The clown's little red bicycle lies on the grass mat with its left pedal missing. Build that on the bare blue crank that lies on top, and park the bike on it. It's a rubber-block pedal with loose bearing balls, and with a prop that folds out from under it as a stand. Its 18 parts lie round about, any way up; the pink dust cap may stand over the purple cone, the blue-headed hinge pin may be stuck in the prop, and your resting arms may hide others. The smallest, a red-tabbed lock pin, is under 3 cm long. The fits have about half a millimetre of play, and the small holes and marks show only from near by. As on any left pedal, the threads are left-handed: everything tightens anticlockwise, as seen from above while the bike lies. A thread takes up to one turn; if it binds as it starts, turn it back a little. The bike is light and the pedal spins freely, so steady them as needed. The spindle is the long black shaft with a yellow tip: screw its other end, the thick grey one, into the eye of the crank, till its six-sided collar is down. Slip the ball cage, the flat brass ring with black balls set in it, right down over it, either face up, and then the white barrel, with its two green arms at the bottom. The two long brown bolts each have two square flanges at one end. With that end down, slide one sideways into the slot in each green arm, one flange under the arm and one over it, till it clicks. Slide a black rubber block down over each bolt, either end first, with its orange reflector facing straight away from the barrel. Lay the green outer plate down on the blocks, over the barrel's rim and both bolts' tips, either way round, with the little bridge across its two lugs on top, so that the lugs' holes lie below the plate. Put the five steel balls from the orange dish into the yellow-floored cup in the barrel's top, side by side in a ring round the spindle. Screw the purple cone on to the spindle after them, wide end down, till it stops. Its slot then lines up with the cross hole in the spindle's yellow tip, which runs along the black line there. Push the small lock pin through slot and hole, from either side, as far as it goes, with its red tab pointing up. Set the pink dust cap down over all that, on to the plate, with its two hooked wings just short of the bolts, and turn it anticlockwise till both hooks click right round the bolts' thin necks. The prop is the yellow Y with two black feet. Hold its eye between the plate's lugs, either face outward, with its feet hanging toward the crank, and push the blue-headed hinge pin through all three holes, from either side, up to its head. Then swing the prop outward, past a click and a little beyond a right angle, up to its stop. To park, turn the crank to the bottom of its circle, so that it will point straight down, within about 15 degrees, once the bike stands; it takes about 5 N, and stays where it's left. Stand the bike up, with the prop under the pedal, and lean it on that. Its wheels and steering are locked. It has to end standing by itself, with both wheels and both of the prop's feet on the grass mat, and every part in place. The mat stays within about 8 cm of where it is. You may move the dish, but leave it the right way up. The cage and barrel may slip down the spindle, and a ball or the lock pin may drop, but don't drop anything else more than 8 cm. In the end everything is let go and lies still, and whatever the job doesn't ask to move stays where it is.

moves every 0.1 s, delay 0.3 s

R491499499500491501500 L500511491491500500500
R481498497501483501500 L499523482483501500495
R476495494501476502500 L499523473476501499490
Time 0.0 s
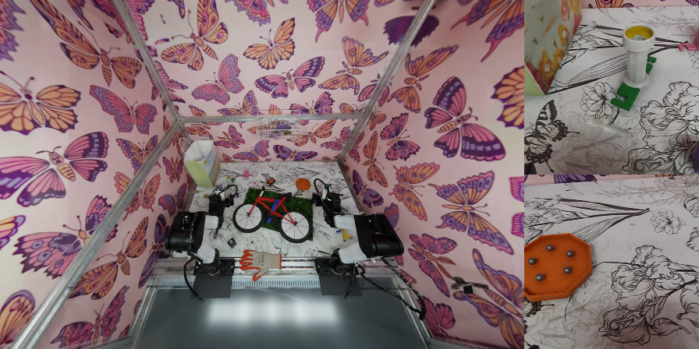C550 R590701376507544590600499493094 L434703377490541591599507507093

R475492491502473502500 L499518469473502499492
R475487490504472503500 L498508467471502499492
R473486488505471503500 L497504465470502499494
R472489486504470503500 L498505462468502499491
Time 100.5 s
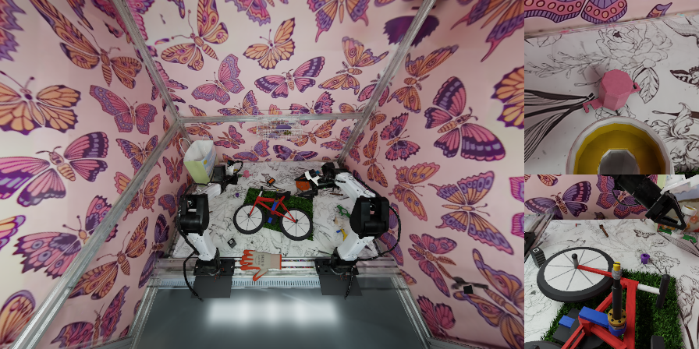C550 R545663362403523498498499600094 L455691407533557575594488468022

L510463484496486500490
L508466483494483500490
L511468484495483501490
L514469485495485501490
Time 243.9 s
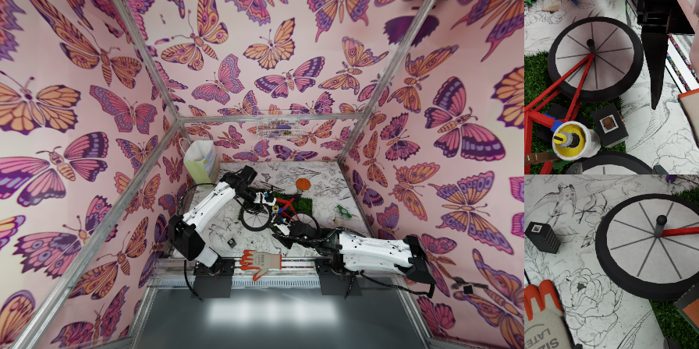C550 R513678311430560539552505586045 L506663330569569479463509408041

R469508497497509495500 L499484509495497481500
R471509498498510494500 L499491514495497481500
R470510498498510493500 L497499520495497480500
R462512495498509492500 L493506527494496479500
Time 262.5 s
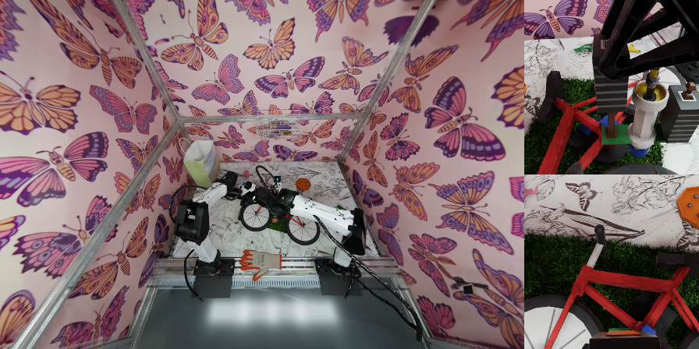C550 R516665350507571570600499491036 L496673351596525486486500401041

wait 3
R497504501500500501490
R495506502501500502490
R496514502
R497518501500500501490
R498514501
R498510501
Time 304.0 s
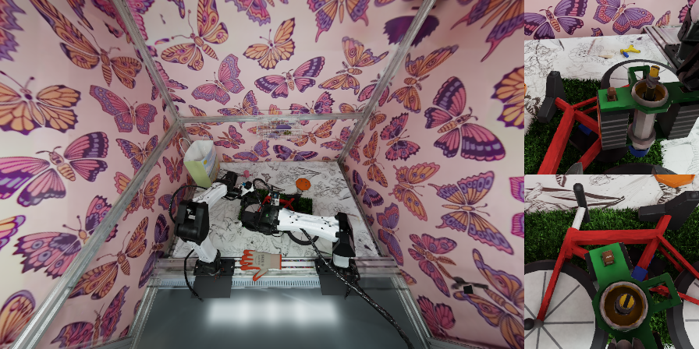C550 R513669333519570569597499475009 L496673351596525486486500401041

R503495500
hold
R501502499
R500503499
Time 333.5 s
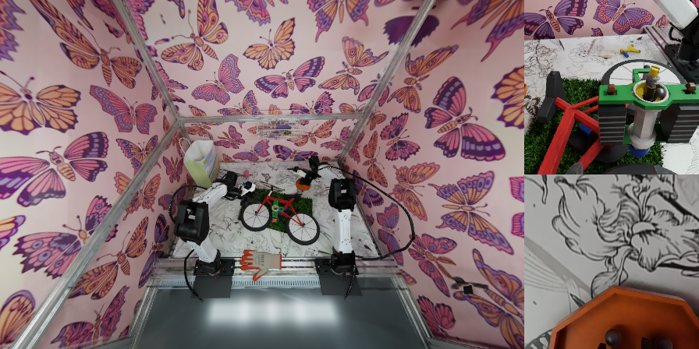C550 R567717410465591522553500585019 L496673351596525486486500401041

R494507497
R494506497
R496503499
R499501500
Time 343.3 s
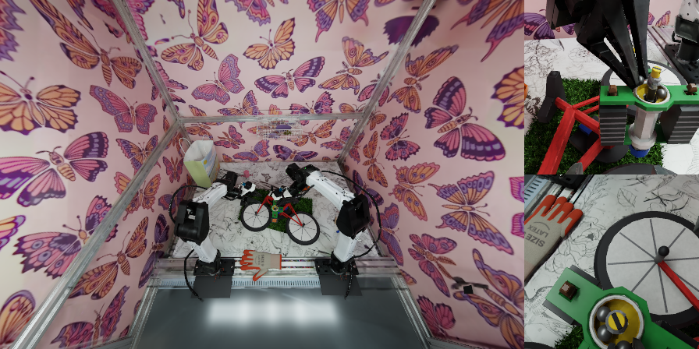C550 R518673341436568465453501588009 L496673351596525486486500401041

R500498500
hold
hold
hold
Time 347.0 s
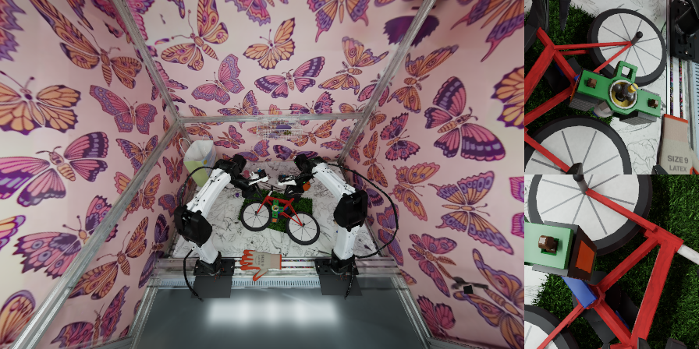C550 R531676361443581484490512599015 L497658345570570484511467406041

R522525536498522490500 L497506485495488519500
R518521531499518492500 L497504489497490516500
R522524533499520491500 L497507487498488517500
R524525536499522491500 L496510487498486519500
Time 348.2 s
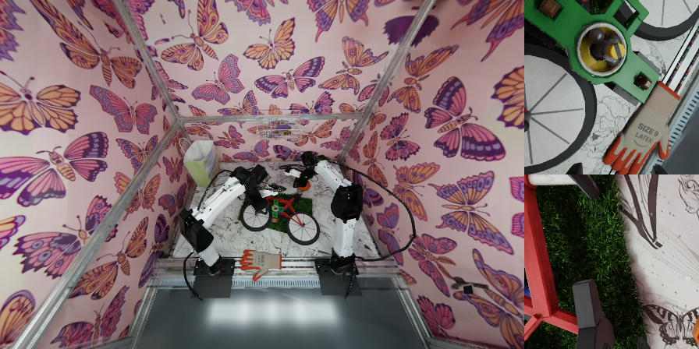C550 R547690384459591504543515589015 L500668330534593484549468419041

R530523532501524493505 L489509495510482517500
R536526535501527492500 L488510494513479518500
R541528538501529492500 L489508494515479517500
R533522531502523493500 L490504500514482512500
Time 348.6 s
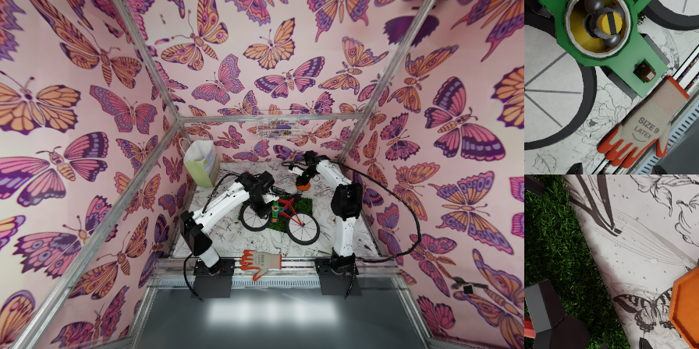C550 R554693390465593510559513580018 L499671325520597490562479425041

R533521531503523494500 L489502503516481511500
R534521530503524494500 L490501503519481510500
R529519527503521494500 L490500504517484509500
R535521528503523494500 L491498503519484507500
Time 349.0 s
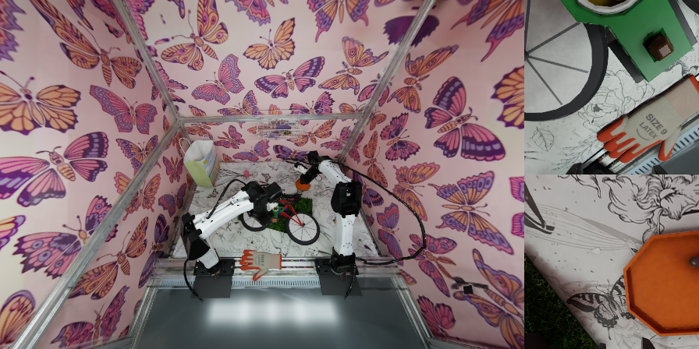C550 R563698397474595515575510566019 L499674319507600498573494431041

R538522528503525494500 L491497505522482506500
R532518525503521495500 L490497506519484505500
R524515520503515496500 L493495505522484503500
R513511514503509497500 L493493506525483501500
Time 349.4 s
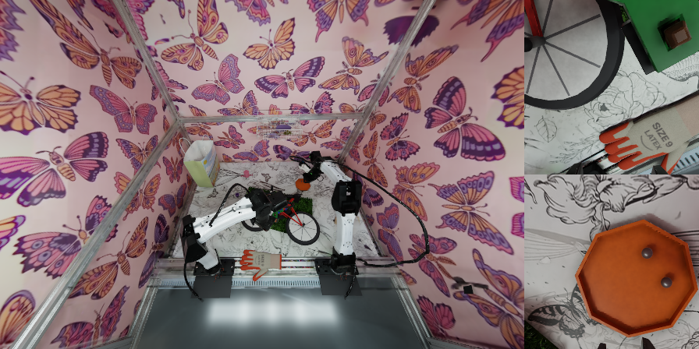C550 R572703403482596521587506549019 L498675317498599512581509443041

R507508511503505497500 L493491505528482500500
R506508510502504497500 L495488505530482497500
R505508509502504498500 L497485507531482494500
R505508509502504498500 L497484508532483491500
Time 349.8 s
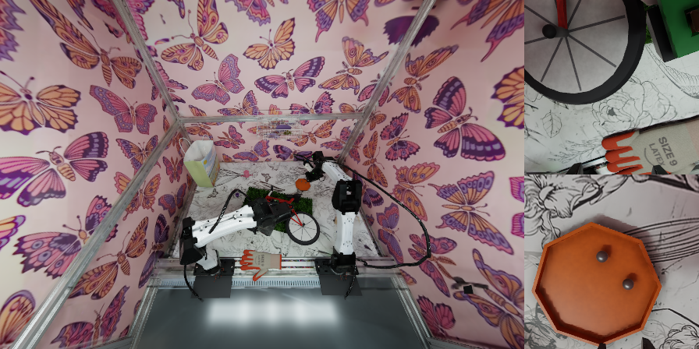C550 R578705406487596523592503538019 L497675314492596527587520455041

R504509507501503498500 L500482508532484487500
R503507505 L502480507531486484500
R502504503 L506479508531487481500
L508479508530488480500
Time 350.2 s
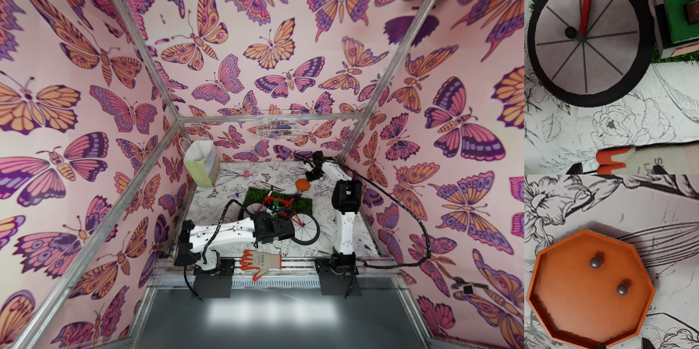C550 R578706407488596525593502536019 L498674311491588547592525470041

R500497501 L516485509529490478504
R500497501 L523489509528492476500
R500498499 L527501516523495481511
L527507521518497485509
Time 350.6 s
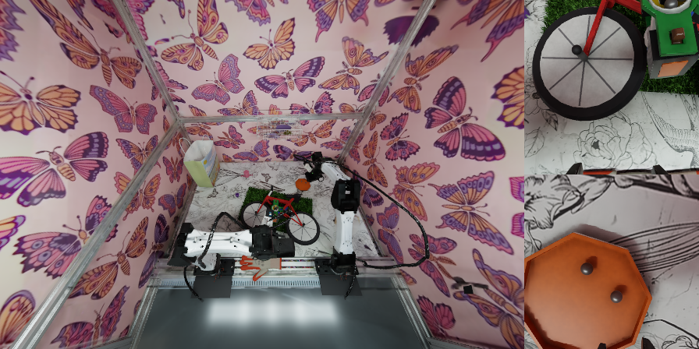C550 R579708408490596525594501535019 L500671309499577564597516483041

L526511523514498490505
L519506519512498494500
L514505519510499498507
L510504519509499499507
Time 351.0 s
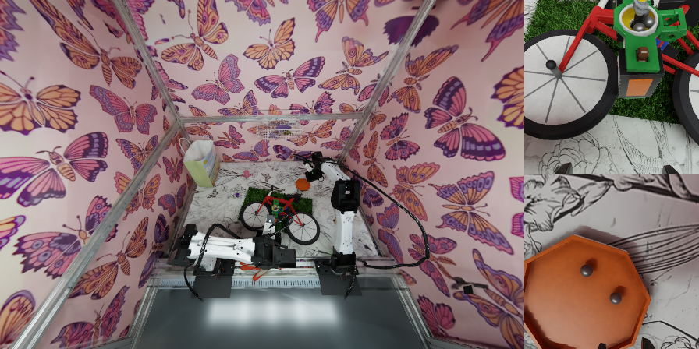C550 R579707408490596525594501535019 L507675309509566575599502487052

L506506521509498501500
L504506519509498502500
L504504517508499502500
L502503515508499502500
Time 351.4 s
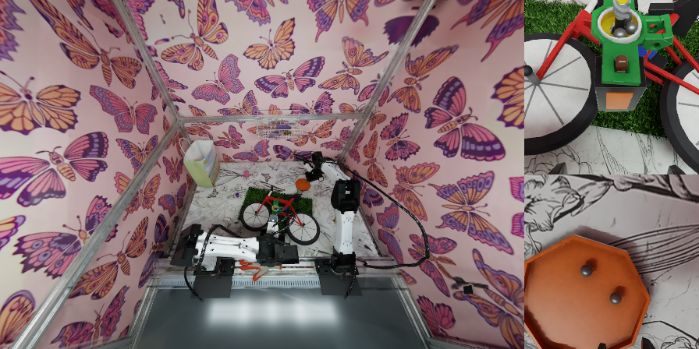C550 R579707408490596525594501535019 L511679313511564576599497488058

L501502515508499502500
L501503515508498503500
L501503515507498503500
L500501513507498503500
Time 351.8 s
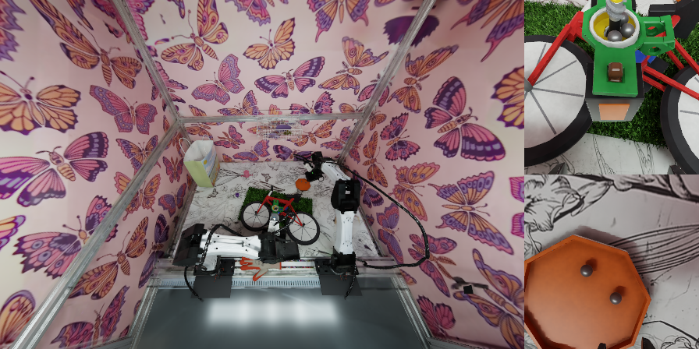C550 R579707408490596525594501535019 L513681315511563577599497488058

L498499511507498503500
L497498509507499503500
L497498509507498503500
L497498509507498503500
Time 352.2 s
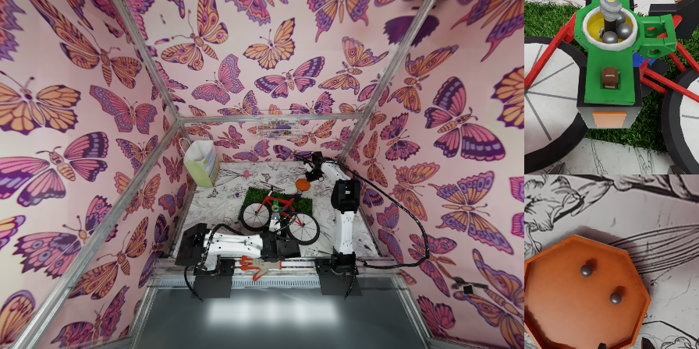C550 R579707408490596525594501535019 L514683317510563577599498488058

L496498509507498503500
L496497508506498502500
L497497506505499501500
R500498500 L498497504503499501500
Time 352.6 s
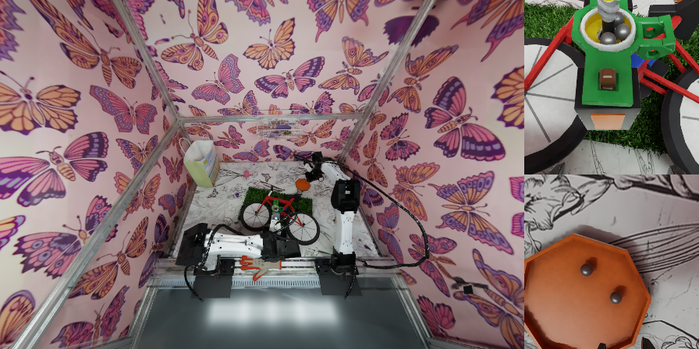C550 R579708408490596525594501535019 L514683318510562578599499488058

R500498500 L499498502
R500498500
R500498501
R500498501
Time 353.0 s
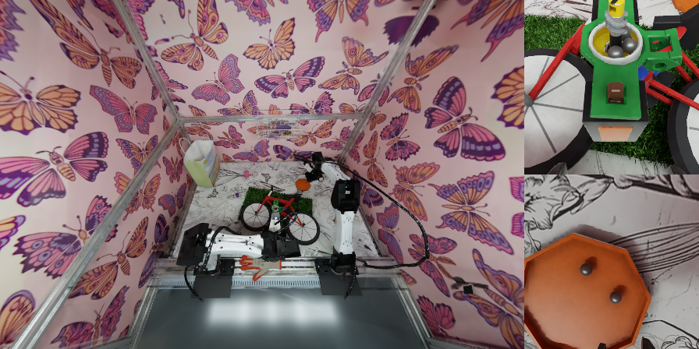C550 R579708408490596525594501535019 L513683319508559581599501489058

hold
R500498501
R499498501
R497505505502500500500 L504501501500501498500
R496512509503500500500 L508501503500503498500
R493523509 L507504507500503498500
R492530508501499500500 L505507509
R492529506 L503508507
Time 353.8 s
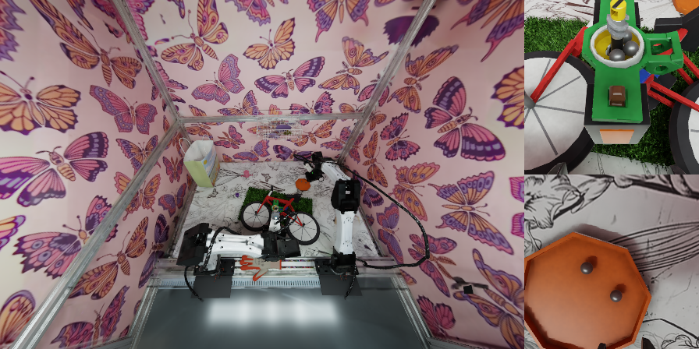C550 R579708408490596525594501535019 L513682320508558581599501489058

R493530506 L503508507
R493535505 L503509507
R493538502496499500500 L501510506
R493535501495499500500 L501510505497502499500
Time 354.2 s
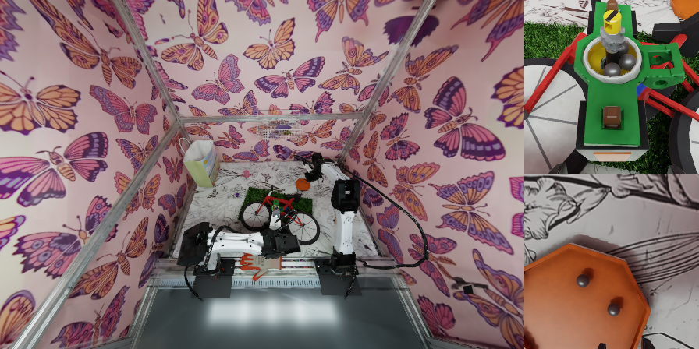C550 R579709410490595528594500535019 L514683323509557582599501489058

R493531499495499500500 L503510504497502499500
R493526500497499500500 L502510504497502499500
R494523500 L502509502497502499500
R494522500 L502510501497502499500
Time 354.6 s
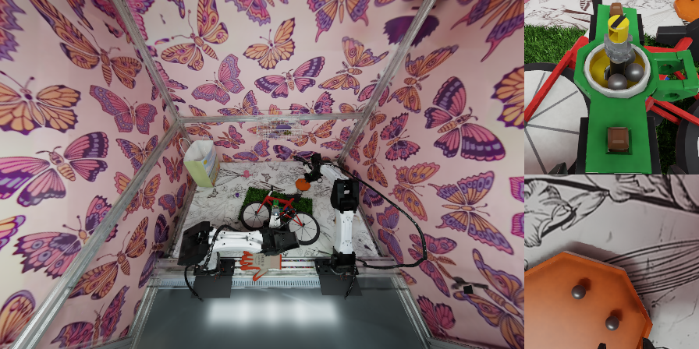C550 R579713411490595528594500535019 L514685326508556582599502489058

R494523499497499500500 L503510502497502499500
R494522498496499500500 L503511503497501499500
R496517498497500500500 L503510501497501499500
R498509499 L503509499497502499500
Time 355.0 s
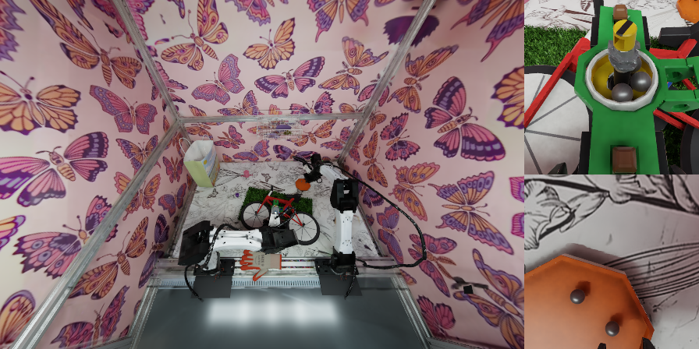C550 R578714411490595529594500535019 L513686328508556582599502489058

L503507497497502499500
L503507497497502499500
L502506497497502498500
L502506497497502498500
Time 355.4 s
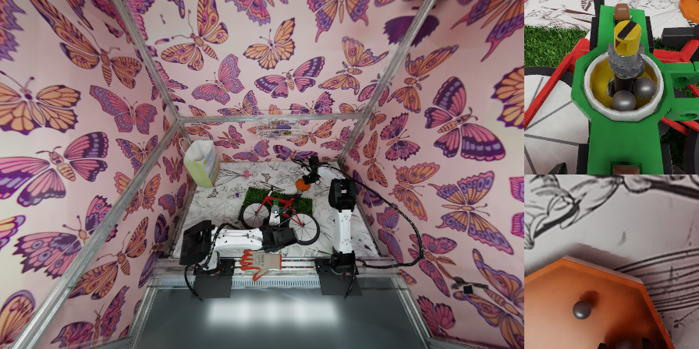C550 R577719411490596525593501536019 L513687330507556582599503490058

L502505497
L502501498
L502499499
hold
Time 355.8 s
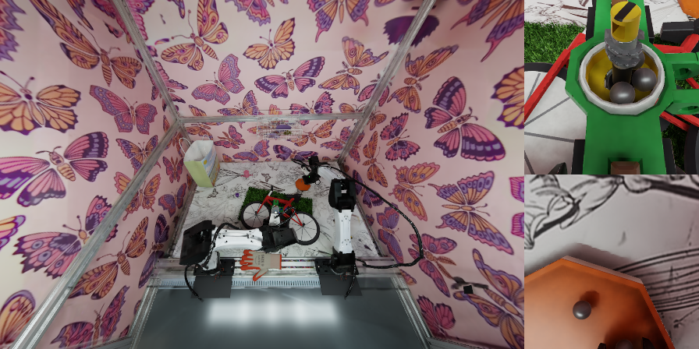C550 R577719411490596525593501536019 L513689329508558581599502488058

hold
L499498500
L499498500
L499498500
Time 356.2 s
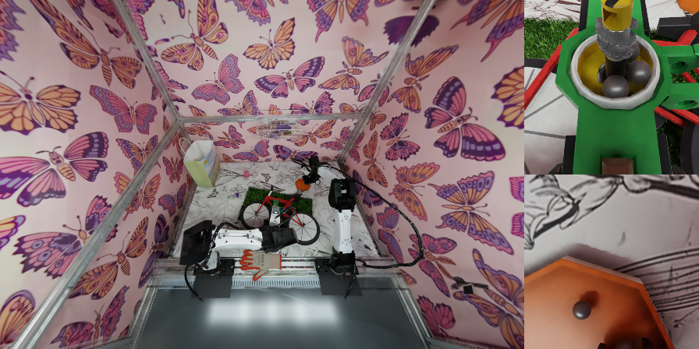C550 R577719411490596526593501536019 L514689329509559580599501488058

L499498500
L499498500
L499498500
hold
hold
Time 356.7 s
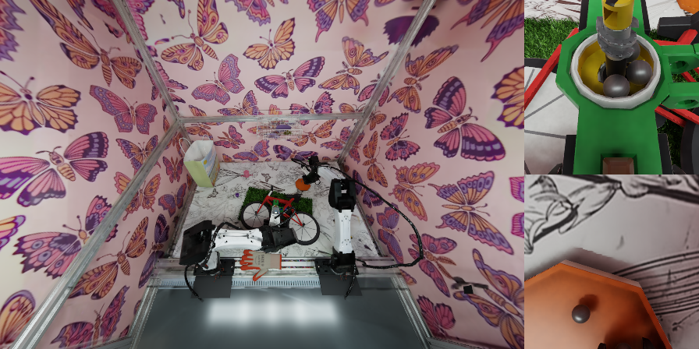C550 R577719411490596526594501535019 L514689329509559580599501488058

hold
R500500498499500500488 L500500500500500501474
R500500498499500500488 L500500500500500501474
R501500499499500500494 L500500500500500501485
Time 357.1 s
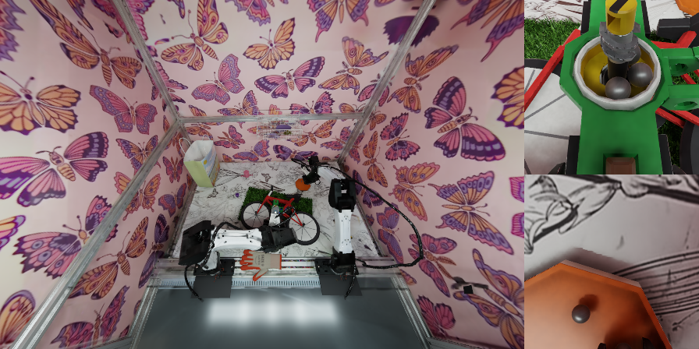C550 R577719411490596526594501535019 L514689329510559580599500488058

R503500499
R503500499
R502500499
L500500500500500501507
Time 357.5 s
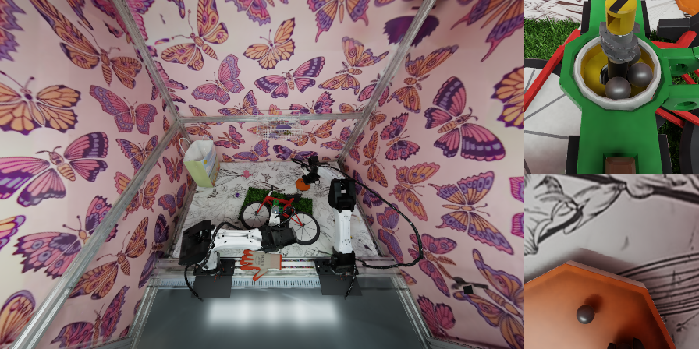C550 R576719411489596526594501535009 L514689329510559580599501488036

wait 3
L508497500501507499500
L515495501501514498500
L511496500501520498500
L506496500500524497500
R500500502 L503497499500525497500
R500499502 L504497499500527497500
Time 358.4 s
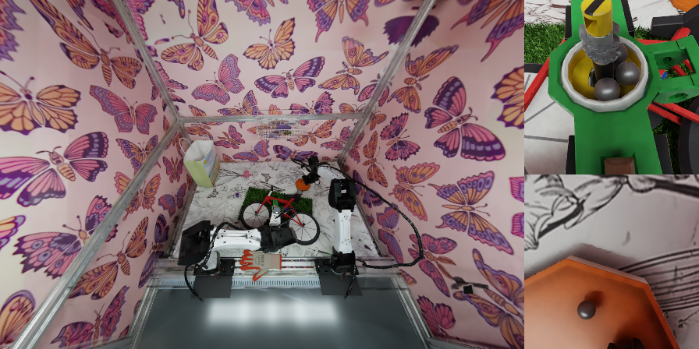C550 R576719410489596525594501535009 L515689329512558580599503483036

R500500502 L506497498500528497500
R500500502 L507498497500529497500
R500500502 L507498496500529497500
R500500502 L508499495500530497500
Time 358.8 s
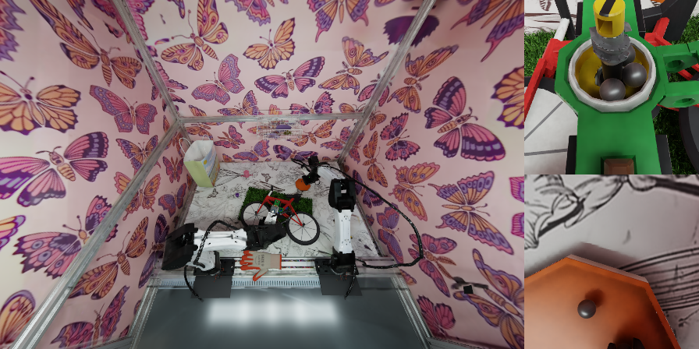C550 R576719410489596525594501535009 L511689330529559575592503461036

R500500502 L507499494500530496500
L507499493500531496500
L507499492500531497500
L507499492501531497500
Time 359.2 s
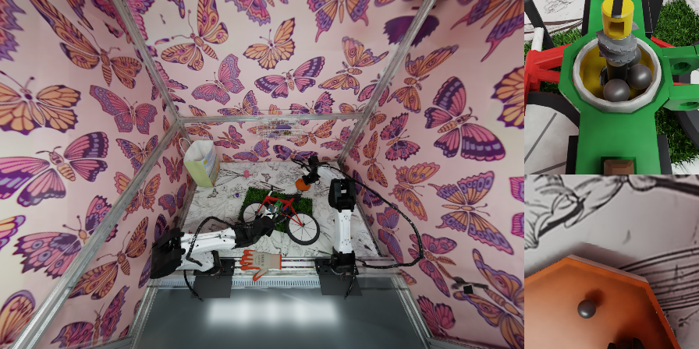C550 R576719410489596525594501535009 L509689331543560567583503444036

L506499492501531497500
L505499492501531496500
L504500492501531496500
L504500491501531496500
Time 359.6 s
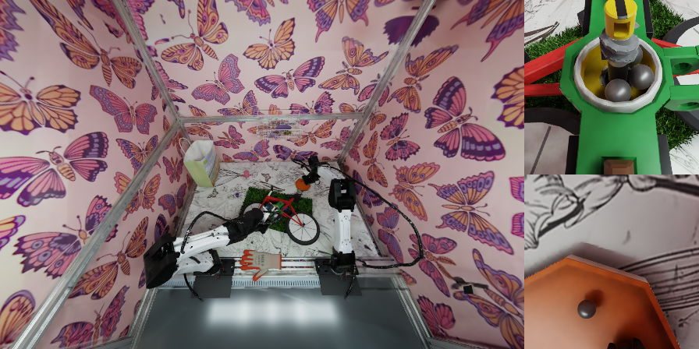C550 R576719410489596525594501535009 L508689332559561553565502424036

L504501491500531497500
L504500492500530497500
L503500493499529498500
L502500492499529498500
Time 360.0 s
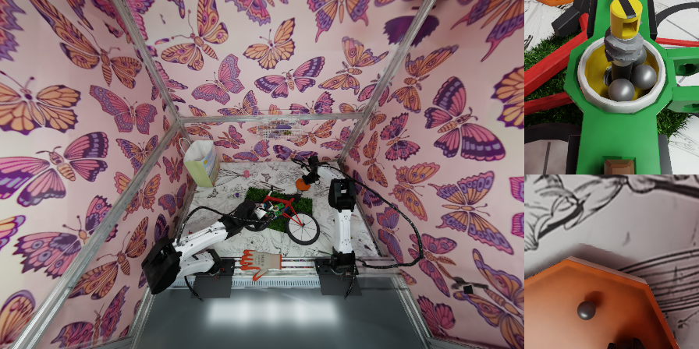C550 R576719411489596525594501535009 L506689334571560538547501412036

L501501492499529498500
L500501492499528498500
L500501492498528498500
L499501492498527498500
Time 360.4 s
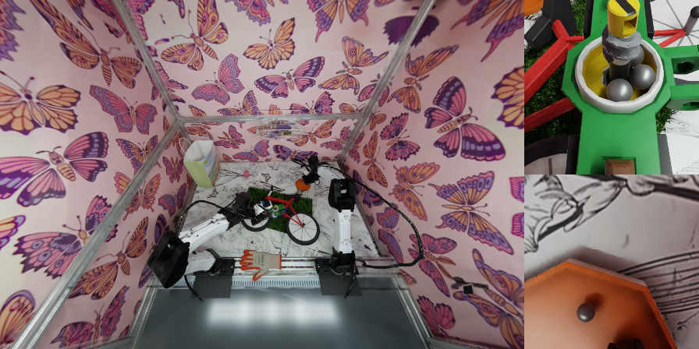C550 R576719411489596526594501535009 L505689336577560521525501403036

L498501492497527497500
L498501491497526497500
L498501491496526497500
L497500491496525498500
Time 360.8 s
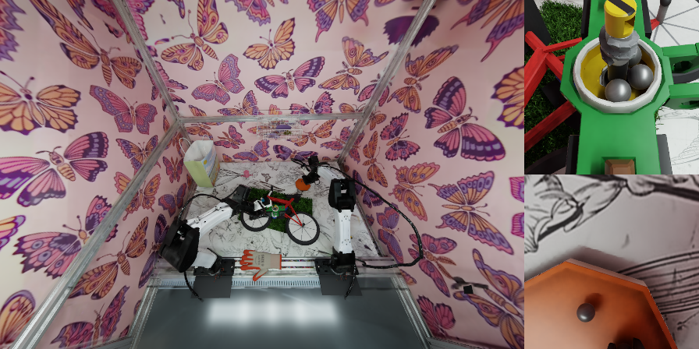C550 R576719411489596526594501535009 L505689339579561502502501400036

L497499491495525497500
L497499492495524497500
L499498495495524497500
L500498497495524497500
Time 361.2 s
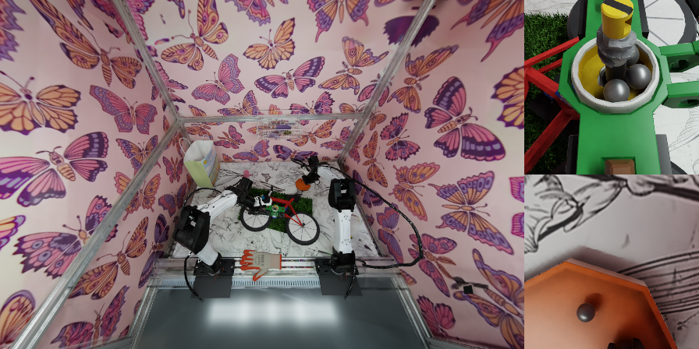C550 R576719411489596526594501535009 L505689341577561484478501402036

L499498495495517497500
L500498494495516497500
L500498495495514498500
L503498499495514498500
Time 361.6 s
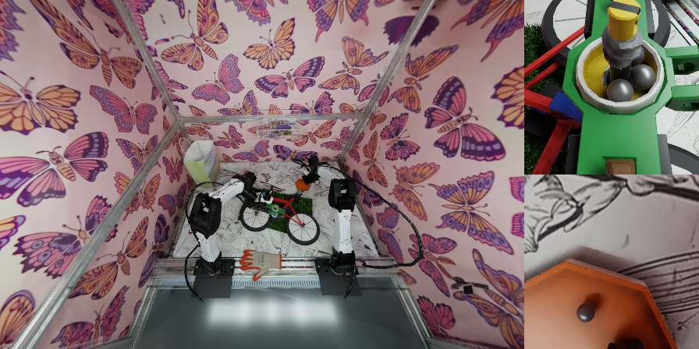C550 R576719411489596526594501535009 L506689343572561468458501409036

L502499496496510498500
L501499495496510499500
L502499497496510499500
L504500500496511499500
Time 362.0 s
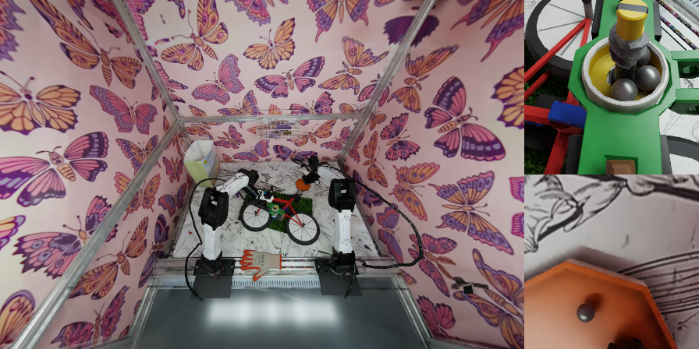C550 R576719411489596526594501535009 L507689345567561457445501417036

L504500500495510499500
L501500497495507499500
L499500496495504499500
L498500495496501499500
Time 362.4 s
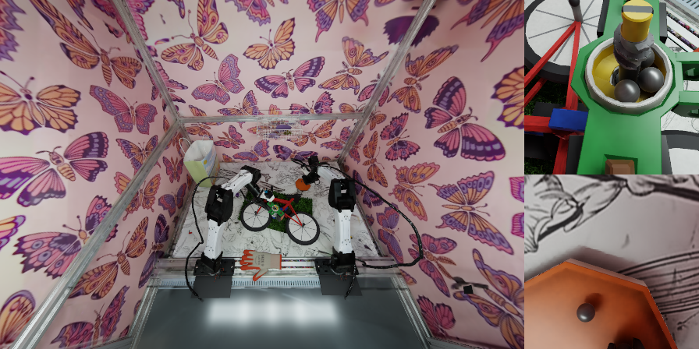C550 R576719411489596526594501535009 L509689346562561450436502423036

L499500495495500500500
L499500496494499500500
L500500496494499500500
L500500496494499500500
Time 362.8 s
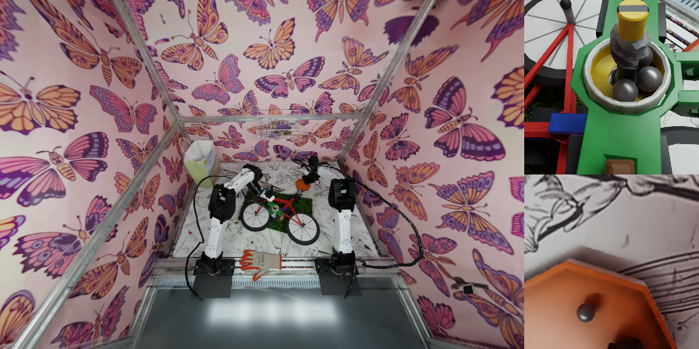C550 R576719411489596526594501535009 L509689346559561446431503428036

L500499496495499500500
L499499496495499500500
L499499496496499500500
L499499495496499501500
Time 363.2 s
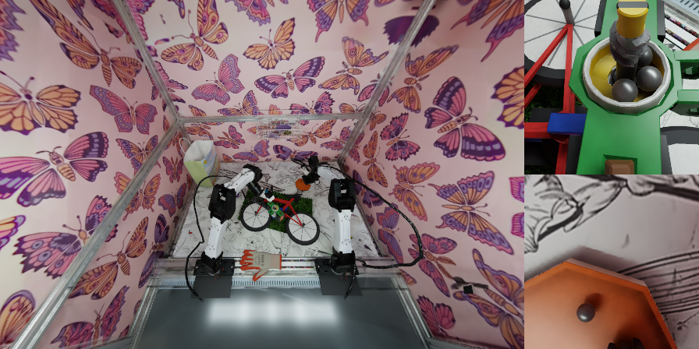C550 R576719411489596526594501535009 L509689346559560446431502428036

L499499495496500501500
L499499495497500501500
L499499495497500501500
L498499495497500501500
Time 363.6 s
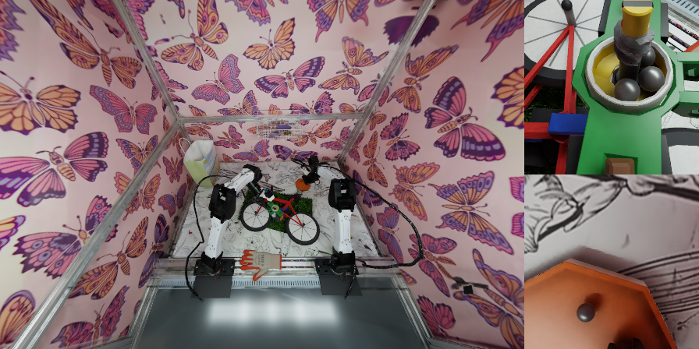C550 R576719411489596526594501535009 L509689347559559445431502427036

L498499495497500501500
L498499495497500501524
L498499495497500501524
L499498496497500501515
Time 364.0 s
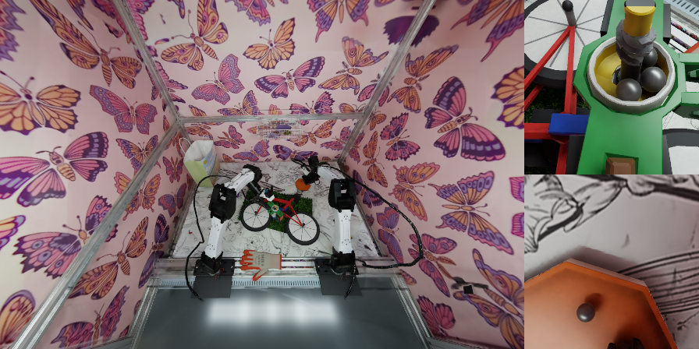C550 R576719411489596526594501535009 L509689347560559445431502427036

L499498496
L499498496
L499497496
L499497496
